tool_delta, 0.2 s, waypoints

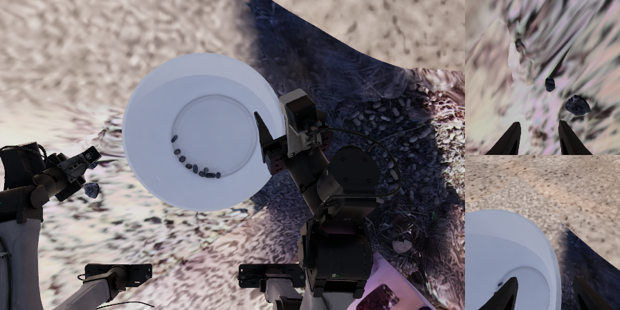R 75 532 34, -38 51 78, 92 8 39, 59. L -404 834 -92, -2 99 17, 56 15 -81, 41. Camera 948, 1 100 -7, 100 -1 0

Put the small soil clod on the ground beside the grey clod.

R527503474494512495501 L500500500500500500501
